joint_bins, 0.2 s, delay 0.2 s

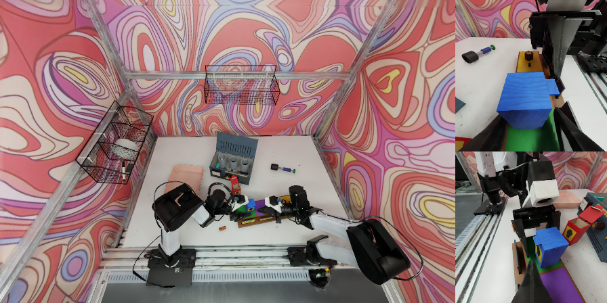R joints 20 70 13 17 -60 -35, 173 -89 93, 8 95 -31, 100 -9 -1, 0. L joints -45 106 24 60 35 14, 200 -35 57, 13 -94 -32, -99 -14 -1, 61. Camera -121 64 886, 64 -1 -77, -1 -100 0

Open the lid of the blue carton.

128 128 128 128 128 128 0 128 128 127 130 128 128 172
